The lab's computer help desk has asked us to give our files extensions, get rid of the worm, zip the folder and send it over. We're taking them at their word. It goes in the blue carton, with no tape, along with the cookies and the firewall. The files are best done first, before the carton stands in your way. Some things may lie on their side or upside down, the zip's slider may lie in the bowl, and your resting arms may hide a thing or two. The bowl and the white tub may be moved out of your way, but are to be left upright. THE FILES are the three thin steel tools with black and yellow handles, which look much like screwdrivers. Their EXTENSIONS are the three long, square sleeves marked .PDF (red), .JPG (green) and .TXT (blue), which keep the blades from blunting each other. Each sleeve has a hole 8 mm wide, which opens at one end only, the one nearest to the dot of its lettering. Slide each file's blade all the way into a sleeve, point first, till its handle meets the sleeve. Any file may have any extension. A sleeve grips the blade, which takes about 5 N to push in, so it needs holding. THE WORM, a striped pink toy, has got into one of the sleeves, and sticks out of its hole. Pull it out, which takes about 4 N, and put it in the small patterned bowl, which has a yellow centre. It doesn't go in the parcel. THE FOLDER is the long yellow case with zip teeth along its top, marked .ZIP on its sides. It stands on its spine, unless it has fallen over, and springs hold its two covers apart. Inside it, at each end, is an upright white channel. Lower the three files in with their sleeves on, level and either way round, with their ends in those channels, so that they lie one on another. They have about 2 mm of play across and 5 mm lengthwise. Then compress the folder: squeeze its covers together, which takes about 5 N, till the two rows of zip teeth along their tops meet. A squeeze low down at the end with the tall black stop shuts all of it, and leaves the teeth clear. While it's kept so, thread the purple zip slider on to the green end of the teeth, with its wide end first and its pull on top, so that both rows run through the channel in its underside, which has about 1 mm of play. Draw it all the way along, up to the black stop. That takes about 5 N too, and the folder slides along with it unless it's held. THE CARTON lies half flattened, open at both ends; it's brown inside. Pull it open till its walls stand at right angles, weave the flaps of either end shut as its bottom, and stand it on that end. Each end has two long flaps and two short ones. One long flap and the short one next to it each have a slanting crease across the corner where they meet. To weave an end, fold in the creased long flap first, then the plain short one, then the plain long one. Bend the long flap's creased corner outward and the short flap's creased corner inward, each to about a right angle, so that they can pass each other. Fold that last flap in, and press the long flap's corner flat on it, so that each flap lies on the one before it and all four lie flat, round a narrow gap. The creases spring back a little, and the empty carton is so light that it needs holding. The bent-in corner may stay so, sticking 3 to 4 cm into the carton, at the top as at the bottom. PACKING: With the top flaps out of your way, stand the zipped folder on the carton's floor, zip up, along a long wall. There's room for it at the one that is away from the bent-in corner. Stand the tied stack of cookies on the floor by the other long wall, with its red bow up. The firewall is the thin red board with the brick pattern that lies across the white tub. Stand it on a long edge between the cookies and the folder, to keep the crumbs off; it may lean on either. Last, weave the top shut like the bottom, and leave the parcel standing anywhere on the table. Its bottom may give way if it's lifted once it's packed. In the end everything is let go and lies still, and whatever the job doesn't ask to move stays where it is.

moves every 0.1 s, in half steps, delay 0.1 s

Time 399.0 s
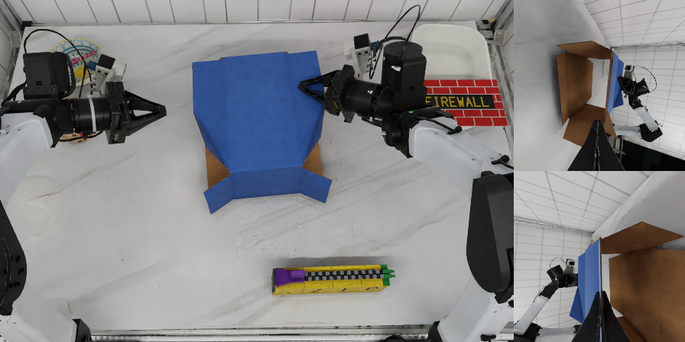C566 R516674371416536540542591506003 L457678353589535528535407507000

R514498504495480503497 L515468508509480504500
R513500500495484503497 L511466512511480503500
R509502495495486503497 L511468512508480503500
R508504498495486503497 L513472507508482503500
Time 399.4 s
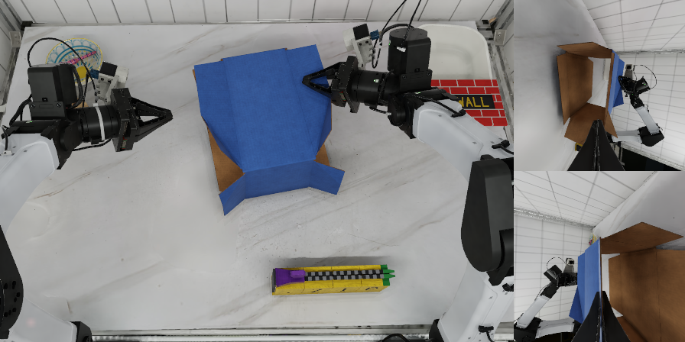C566 R518674373413536533541591510003 L460678352587536534535407510000

R509504500495488503497 L513468507508482503500
R509508500495490503497 L510468506511484503500
R508512498495492503497 L510468506511484503500
R508514498495494503497 L508468507511486503500
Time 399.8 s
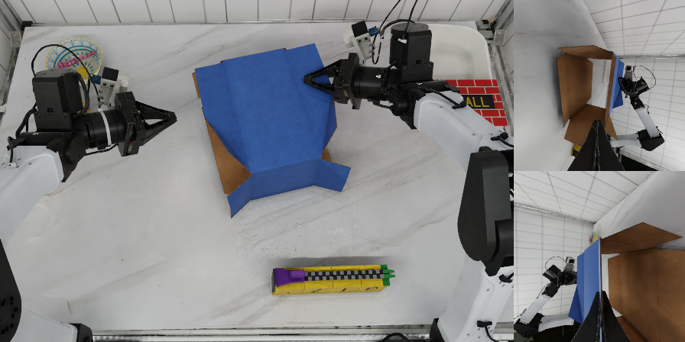C566 R519675374411535528539591512003 L462678350585537538535407513000

R508512498 L505468509510488502500
R508512498 L503470510510490502500
R508512498 L503472510508492503500
R508512498 L502472508508494503500
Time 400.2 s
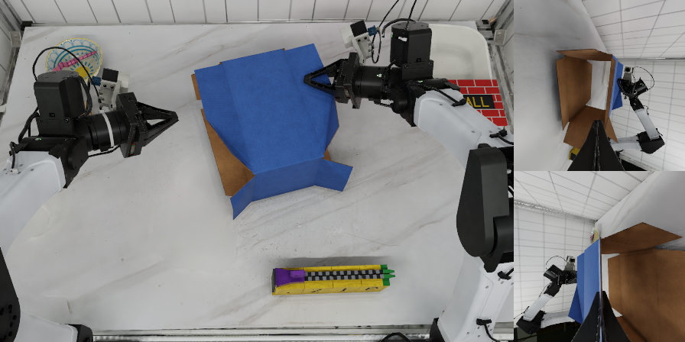C566 R519675374409534525538592512003 L462678351584537541534407513000

R508512498 L504472507508494503500
R508512498 L504472507510494502500
R506512499 L504472507510494502500
R502510499 L503472505510494502500
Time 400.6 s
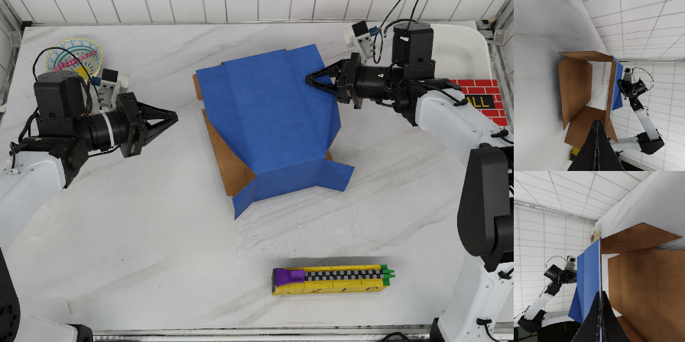C566 R520675374409534525538592512003 L462678351583537541534407514000

R502510499 L503472505508494503500
R500510500 L503472505509496504500
R500510500 L503470505509496504500
R500510500 L503470505511496503500
R501510497 L503470505511496503500
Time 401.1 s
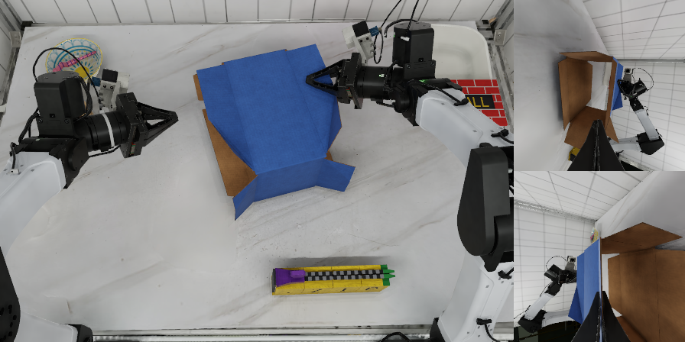C566 R520675374409534525538592512003 L462678351583537541534407514000

R501510497 L504470507511496503500
R501510497 L504470507511496503500
R501510497 L504470507511496503500
R501510497 L504470507511496503500
R502510499 L505472497516498509500
R499510498 L508474489521502514500
R501508497 L512486467536510529500
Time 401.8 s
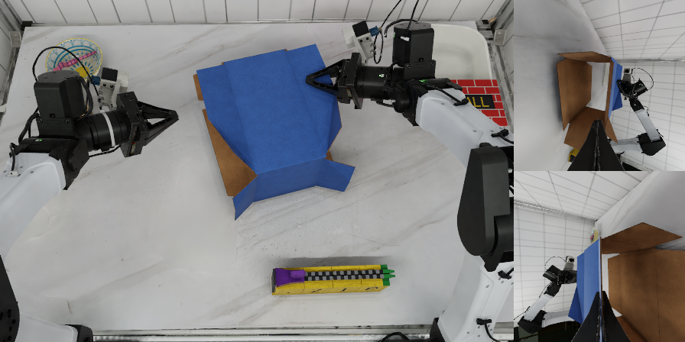C566 R520675374409534525538592512003 L463676351582537543536407511000

R501510497 L513506448545516542500
R499510498 L517522425555526557500
R499508498 L517524416565532567500
R499510498 L516526415571536574500
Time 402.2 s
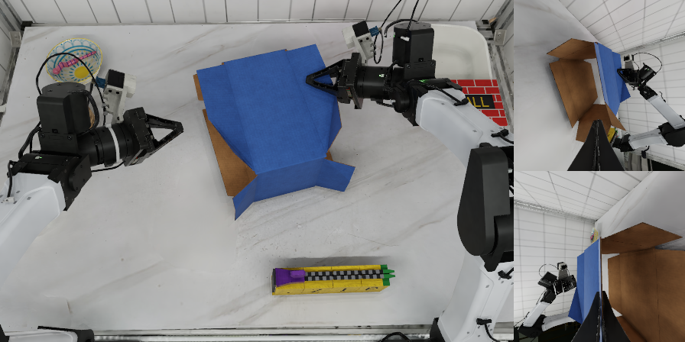C566 R520675374409534525538592512003 L466675342580542544552416486000

R502510499 L513530414574538576500
R499510498 L511534417575538578500
R499508498 L507536419573538579500
R501508497 L506534422573540579500
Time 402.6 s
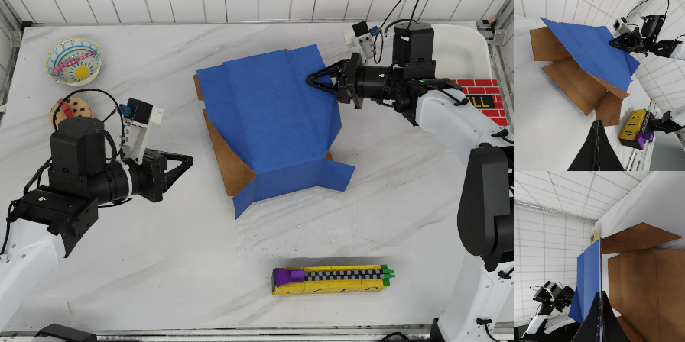C566 R520675374409534525538592512003 L468676330574550545567444451000

R499510498 L504532426573540579500
R499508498 L502534427573540579500
R499510498 L501534429573538579500
R499508498 L509532445565532572500
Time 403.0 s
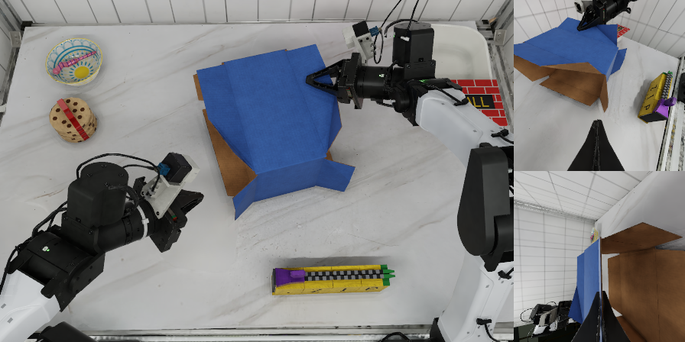C566 R520675374409534525538592512003 L473678315567556549560499420000

R501508497 L519528463557524565500
R499508498 L533528503538510546500
R499508498 L544526531524498528500
R499508498 L543532556513490516500
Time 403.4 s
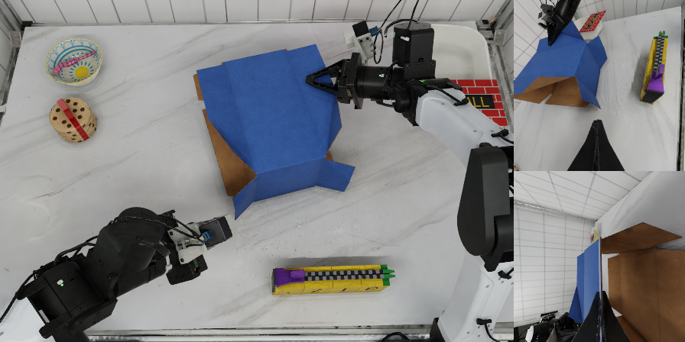C566 R520675374409534525538592512003 L479678306563559551539533414000

R499510498 L547518563513490502500
R499508498 L544494558515494494500
R501508497 L543478552518496486500
R499508498 L534474543516496487500
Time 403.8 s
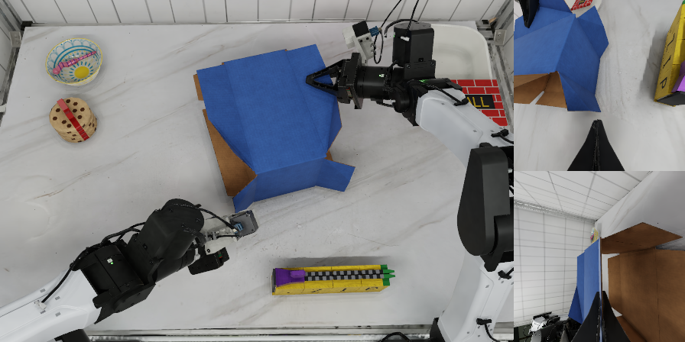C566 R520675374409534525538592512003 L484690313554567552537537415000

R500508500 L528476535513496491500
R499508498 L519476528510496493500
R501508497 L515478524508496494500
R499508498 L510476519508496494500
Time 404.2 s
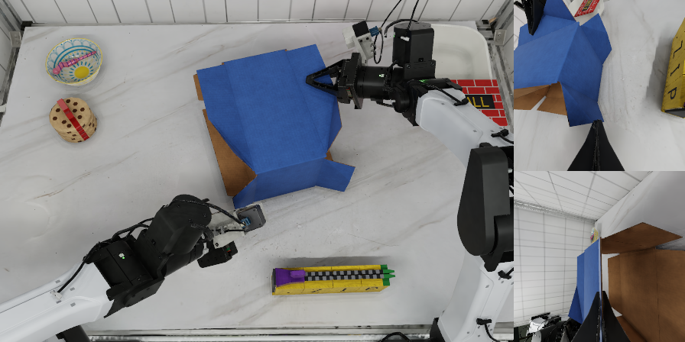C566 R520675374409534525538592512003 L487690315555564554538538416000

R499508498 L509478518509496495500
R499508498 L508480516507496496500
R499508498 L508482516507496496500
R502508499 L507482517507496496500
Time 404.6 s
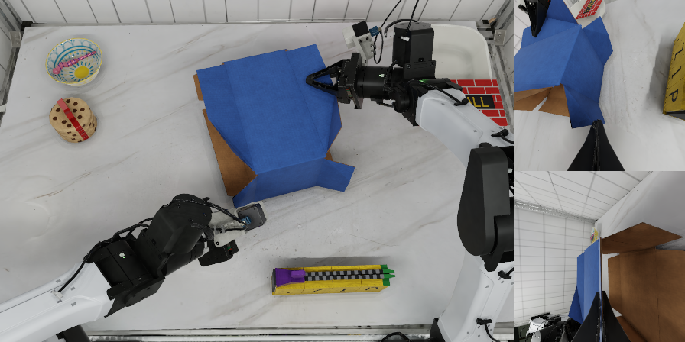C566 R520675374409534525538592512003 L488689316555563555539539416000

R501508497 L507482517507496496500
R499508498 L506484515505498497500
R500508500 L506484515505498497500
R500508500 L507484514505498497500
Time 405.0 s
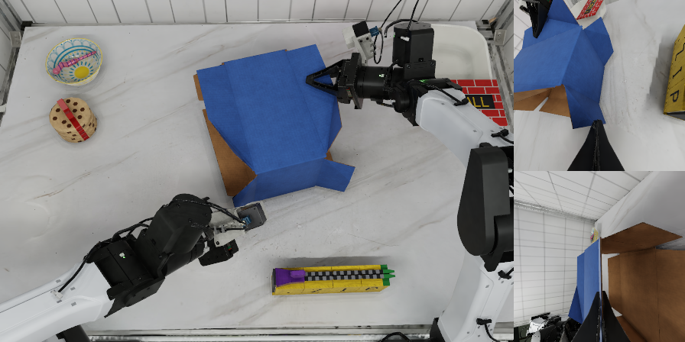C566 R520675374409534525538592512003 L488689316555563555539539416000

R499508498 L507484514504498495500
R500508500 L509484513504498495500
R500508500 L507484514504498495500
R500508500 L507484514505496497500
R500508500 L507484514505496497500
R500508500 L507484514504496495500
R500508500 L507484514504496495500
R500506500 L507484514504496495500
R500506500 L507484514504498495500
R500506500 L507484514504498495500
R500506500 L507484514504498495500
R500506500 L508482519505496497500
R500506500 L508480523505496497500
R500506500 L507480521505496497500
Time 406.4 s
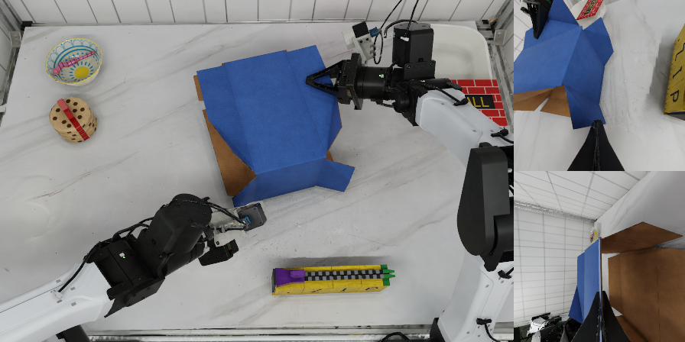C566 R520676374409534525538592511003 L488689316555562555539539416000

R500504500 L506482520504498495500
R500504500 L498488526504498495500
R499504498 L491490534504496498500
R499504498 L486492541
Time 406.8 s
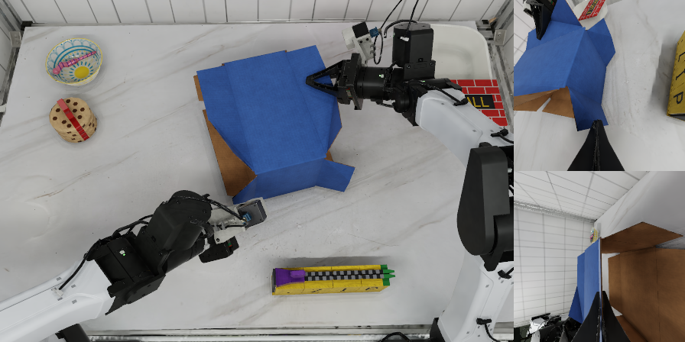C566 R520676374409534525538592511003 L488688317555562556539540417000

L481492546
L482488552504502495500
L487482557506502494500
L497480558506504494500
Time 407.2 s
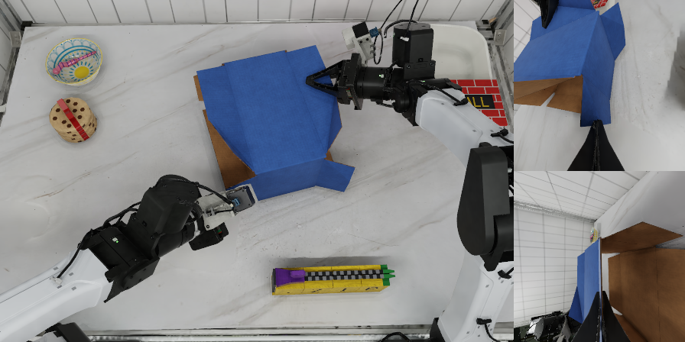C566 R520676374409534525538592510003 L482690324553563557541539418000

L502480560506504494500
L512482561506504494500
L518486560506504494500
L530494552508504494500
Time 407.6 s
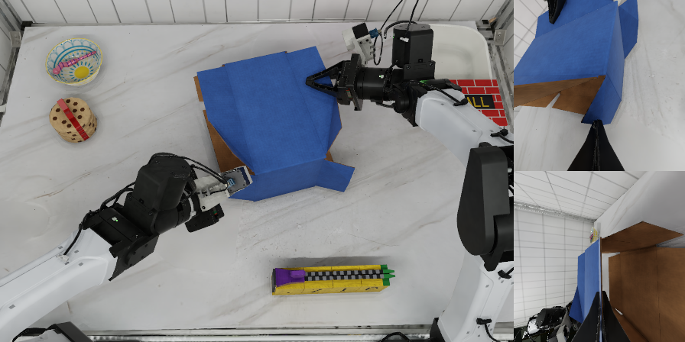C566 R520676374409534525538592510003 L481690331553564556541539417000

L535502545508504494500
L534502534508502494500
L530502523506502494500
L522494516506500494500
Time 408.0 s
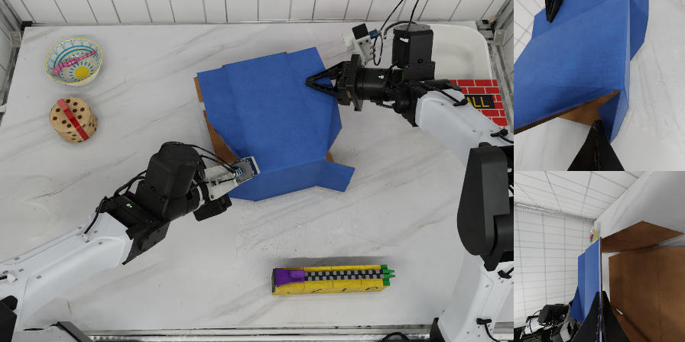C566 R520676373409534524537592509003 L484693336554563556540539417000

L517488511506500494500
L507478517504500495500
L494472523
L487466527
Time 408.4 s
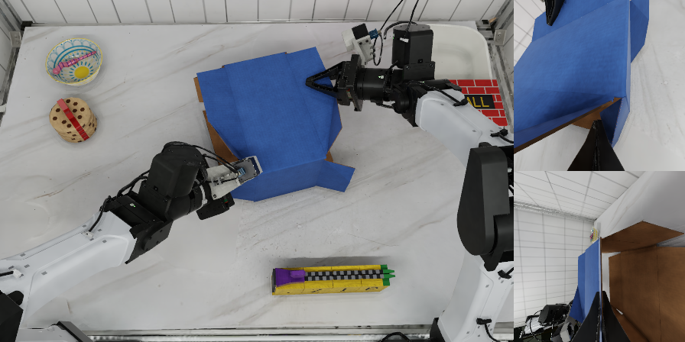C566 R520676373409534524537592509003 L485693337555562556540540418000

L483464527
L478472514
L479476502
L482462491
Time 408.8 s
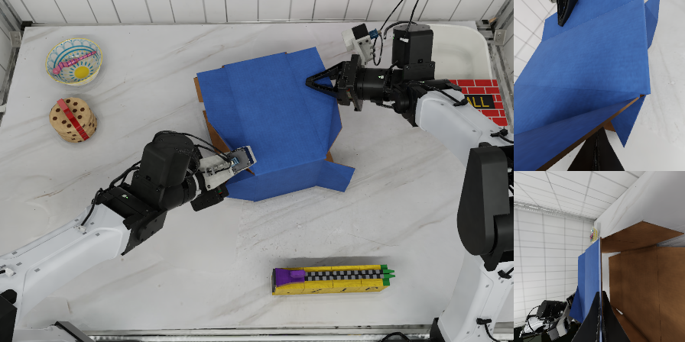C566 R520676373409534524537592509003 L482690340554561557541540418000

L483450484
L489440479
L497430481
L502438487
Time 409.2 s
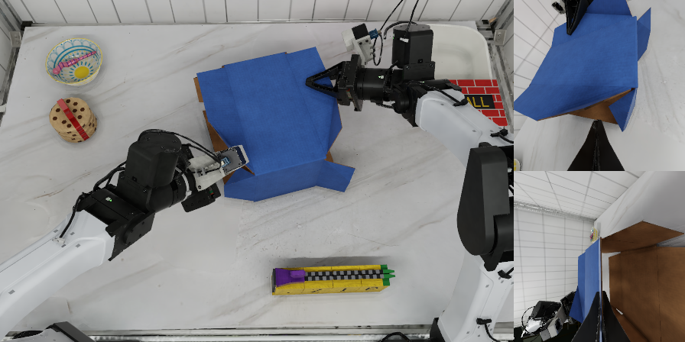C566 R520676373409534524537592510003 L480683338555560558541541418000

L503454489
L502478490
L501490493
L501490497
